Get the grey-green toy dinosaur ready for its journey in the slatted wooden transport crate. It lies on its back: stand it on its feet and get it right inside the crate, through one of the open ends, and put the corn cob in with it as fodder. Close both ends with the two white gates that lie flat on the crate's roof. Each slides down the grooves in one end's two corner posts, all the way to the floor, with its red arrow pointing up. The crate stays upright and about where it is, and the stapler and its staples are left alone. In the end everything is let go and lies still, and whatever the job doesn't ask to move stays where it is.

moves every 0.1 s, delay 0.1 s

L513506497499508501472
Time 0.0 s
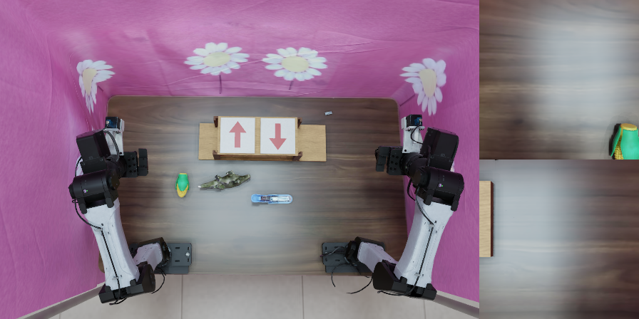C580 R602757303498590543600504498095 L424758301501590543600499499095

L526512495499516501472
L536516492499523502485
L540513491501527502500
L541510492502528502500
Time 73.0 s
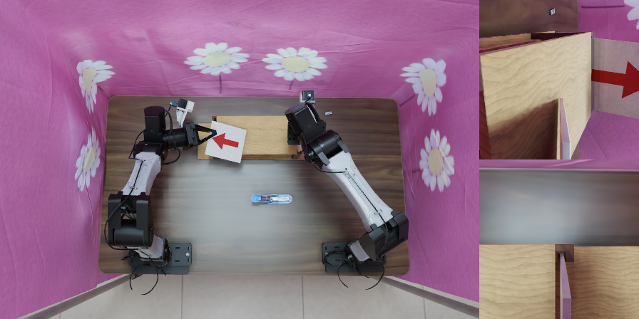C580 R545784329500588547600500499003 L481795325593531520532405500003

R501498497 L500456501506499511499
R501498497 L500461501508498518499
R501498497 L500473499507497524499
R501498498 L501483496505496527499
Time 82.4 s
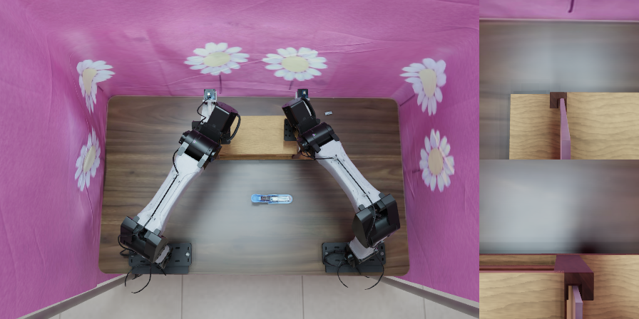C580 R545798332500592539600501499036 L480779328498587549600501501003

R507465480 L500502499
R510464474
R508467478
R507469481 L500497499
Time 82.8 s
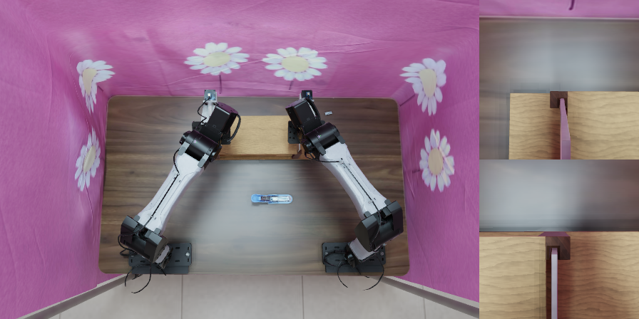C580 R547790328500593537600500499036 L480780328498587549600502501003

R506474483 L500497499
R506478483 L500497499
R504477485 L500497499
R503478487 L500497499
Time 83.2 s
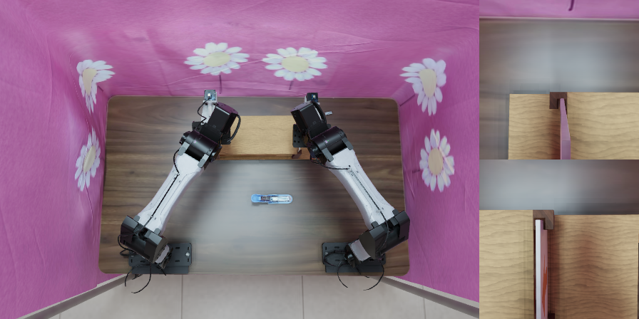C580 R549785324501593537600499499036 L480780328498587549600501501003

R501480489
R501482490
R500483490
R500483490
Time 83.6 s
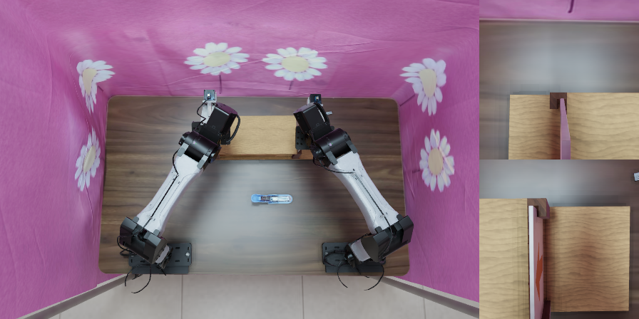C580 R551782322501593536600499499036 L479780328499587550600501501003

R500482490
R499484492
R498486494
R498489495
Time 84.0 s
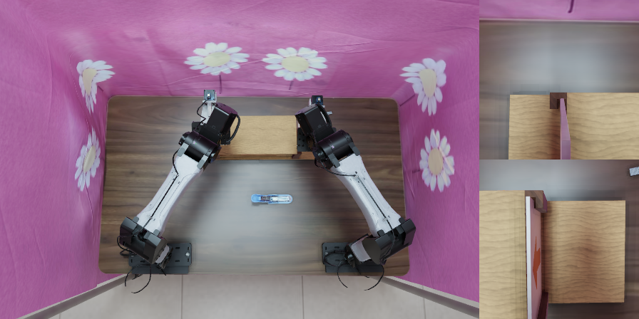C580 R551780321501593536600499499036 L479780328499587550600501501003

R498490496
R497490496
R497490496
R498491497
R499493499
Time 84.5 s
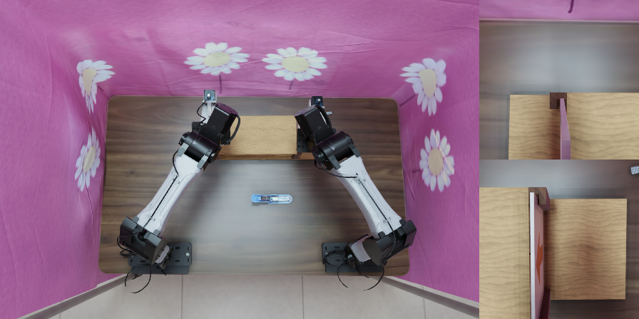C580 R550778320500593537600500499036 L479780328498587550600501501003

R500497500
hold
hold
hold
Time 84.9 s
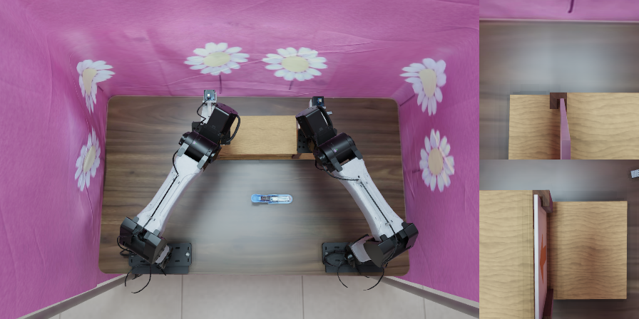C580 R550777320500592538600501499036 L480780328498587550600501501003

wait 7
L500500497
L500500495
L500500494
L499499493
L499500495
L499501496
L499504496
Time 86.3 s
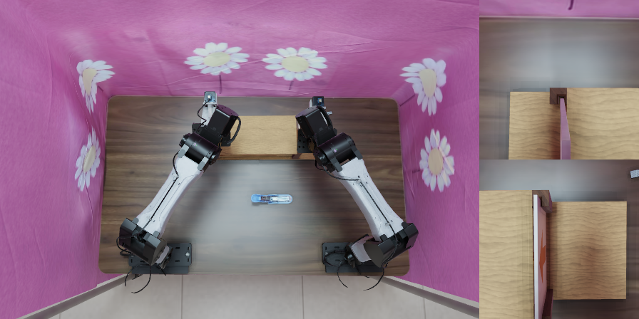C580 R550777320500592538600501499036 L480780327498587550600501501003

L500507497
L500510498
L500512499
L500512499
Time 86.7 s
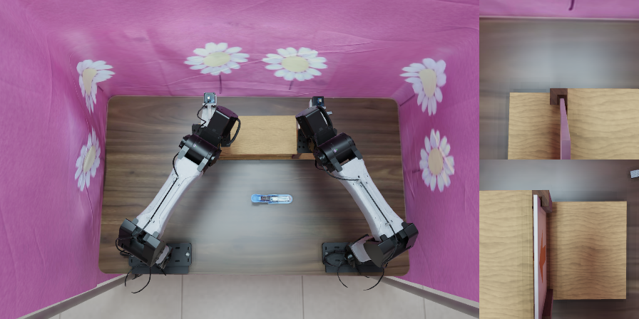C580 R550777320500592538600501499036 L479781327498586551600501502003

L500509499
L500507498
L500505498
L500505498
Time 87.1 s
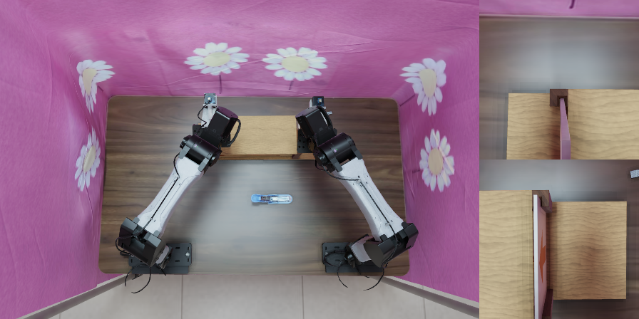C580 R550777320500592538600501499036 L479783327498586551600501502003

L500504498
L500504498
L500503498
L500502498
L499502498
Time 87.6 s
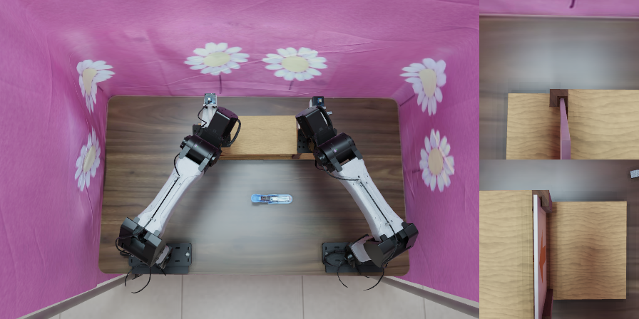C580 R550777320500592538600501499036 L479783327498586551600501502003

L499502498
L499502498
L499502498
L499501498
L499501498
L499501498
L500501498
L500501498
L500501498
L500505503495501501499
L500509507492501501499
L501514510490501500499
L502520511490501501499
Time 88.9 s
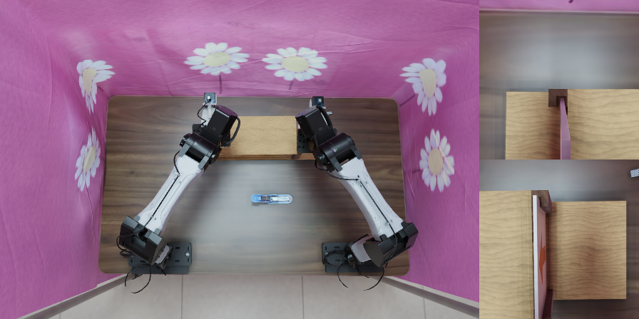C580 R550777320500593538600501499036 L479784328499589546600501501003

L502525509492501501499
L503527508495501501499
L502520507497501501499
L502522506
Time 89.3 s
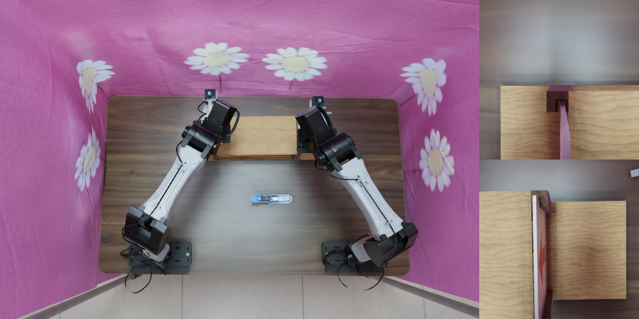C580 R550777320500593538600501499036 L479790329499592540600500501003

L502523506
L502524506
L502522507
L501520507
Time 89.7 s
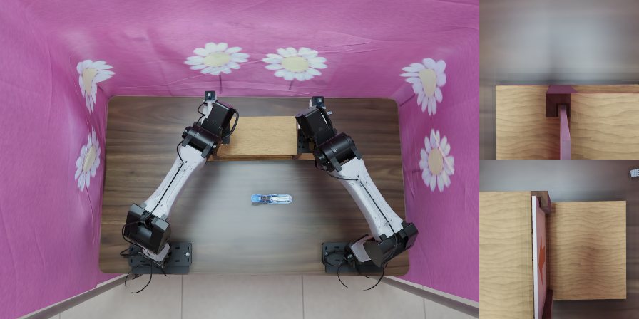C580 R550777320500593538600501499036 L479794329500592539600500502003

L501519507
L501518507
L501517508
L501517508
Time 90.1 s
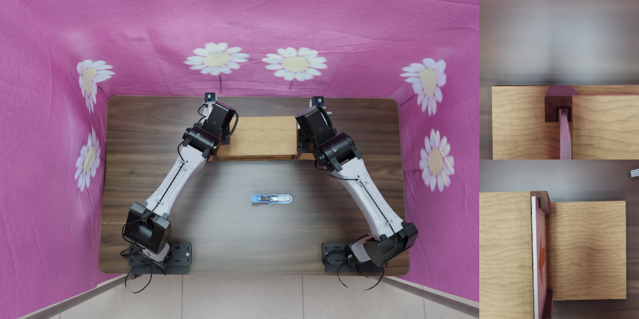C580 R550777320500593538600501499036 L479797328500592539600500501003

L501515508
L501513508
L501511508
L501510508
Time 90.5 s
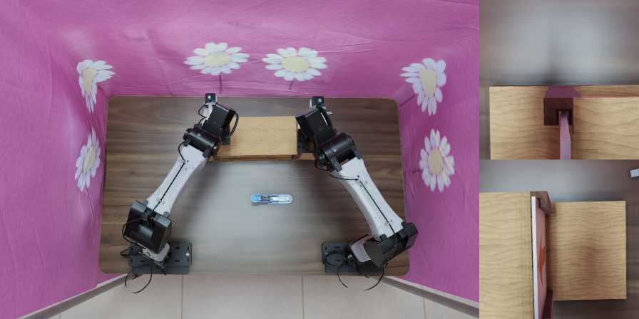C580 R550777320500593538600501499036 L479798328500592538600500501003

L501510508
L501509508
L501507507
L501502506
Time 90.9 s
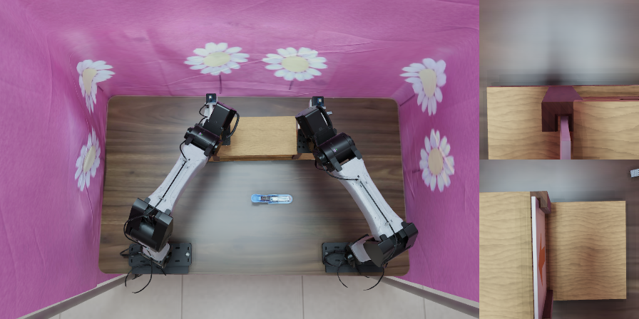C580 R550777320500593538600501499036 L479801329499593537600501501003

L501498506503500500499
L501497505503500500499
L501497505503500500499
L501497505
L501497505
L501497505
L501497505
L501497505
L501497504
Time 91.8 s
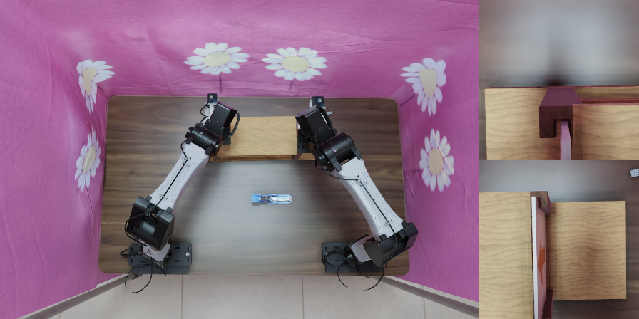C580 R550777320500593538600501499036 L479802329499593537600501501003

L501497504
L501497503
L500498502
L500498501
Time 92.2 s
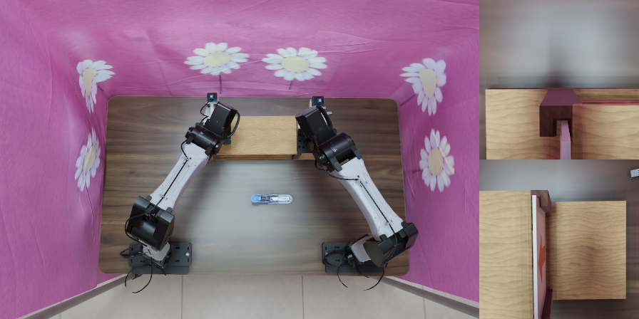C580 R550777320500593538600501499036 L480801330499592538600501501003

hold
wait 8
L500498500500499500534
L500498501500499500534
L499499498499500500522
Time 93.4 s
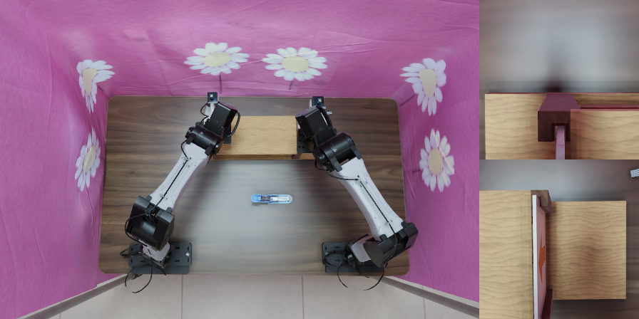C580 R550777320500593538600501499036 L480801332499591541600500501035

L498502494497500501500
L497503492496500501500
L497503492496500501500
L498493493497500501500
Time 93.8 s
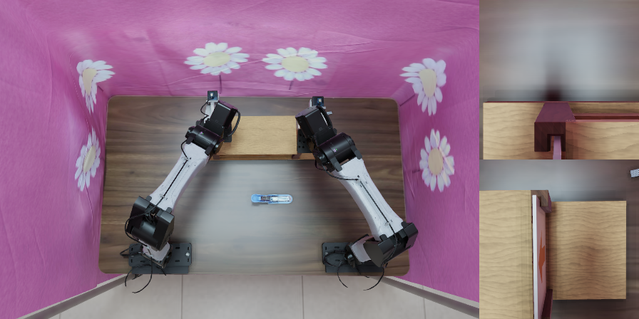C580 R550777320500593538600501499036 L480800331499591541600501501035

L499482494
L495465484
L490454472
L485447459
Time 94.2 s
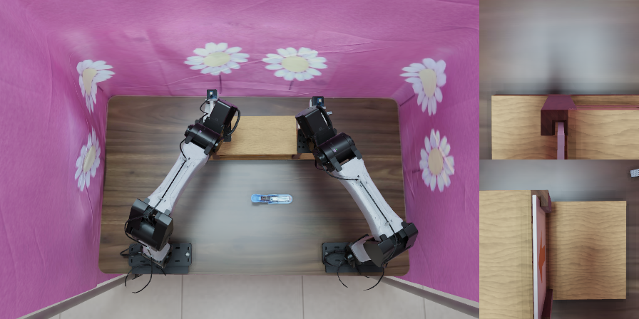C580 R550777320500593538600501499036 L479793329499592540600501501035

L483442455
L487460466
L490483478496499501500
L494502488495498502500
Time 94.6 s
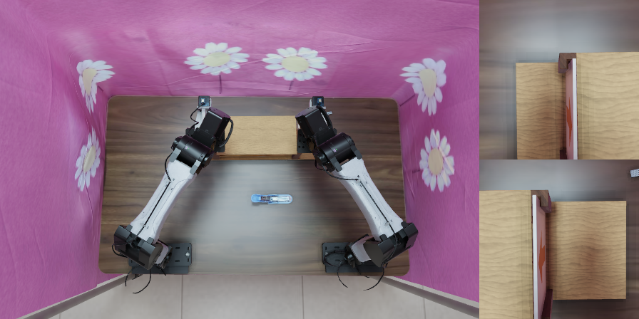C580 R550777320500593538600501499036 L476777320501590543600499499035

L496508493495498502500
L498507496497498501500
L499506498
L500505499
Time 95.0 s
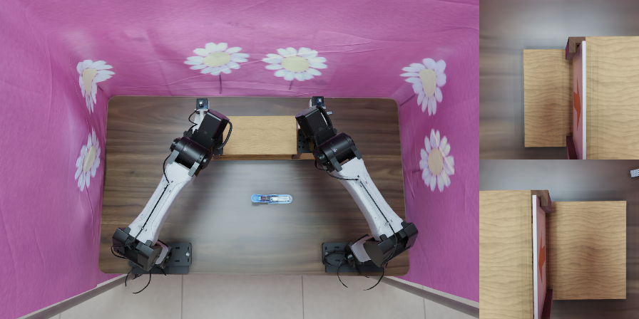C580 R550777320500593538600501499036 L475777318499592540600500500035

L500505500
L500505500
L500504500
L500502500
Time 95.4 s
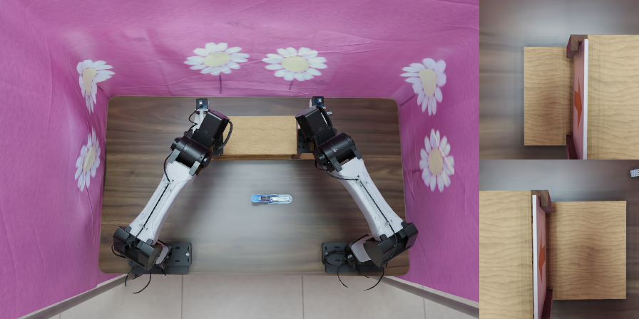C580 R550777320500593538600501499036 L475778318499592539600501501035

hold
hold
hold
hold
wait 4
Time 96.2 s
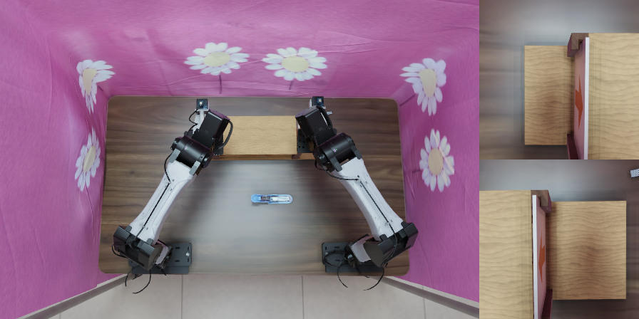C580 R550777320500593538600501499036 L475778318499592539600501501035

hold
hold
hold
hold
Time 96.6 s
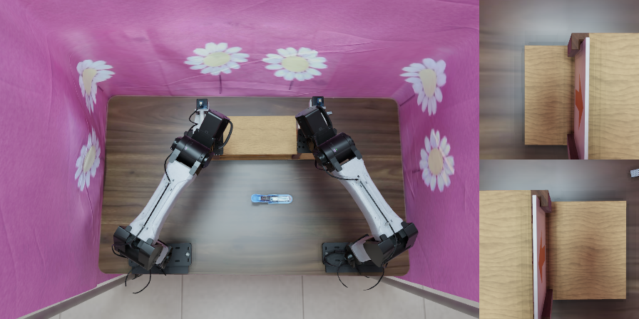C580 R550777320500593538600501499036 L475778318499592539600501501035

hold
hold
hold
hold
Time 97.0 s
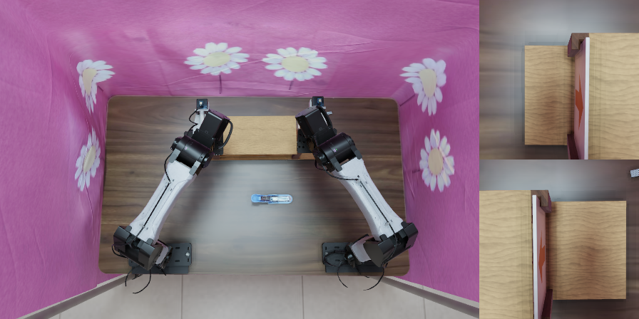C580 R550777320500593538600501499036 L475778318499592539600501501035

hold
hold
hold
hold
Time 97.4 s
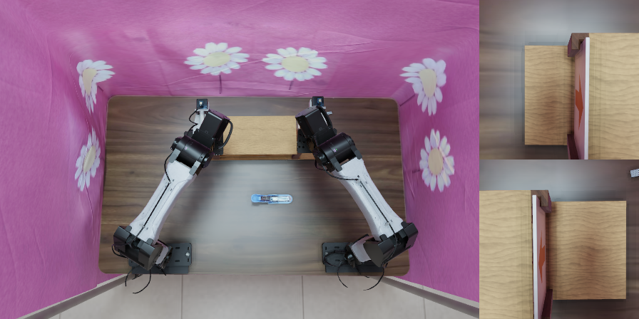C580 R550777320500593538600501499036 L475778318499592539600501501035

done
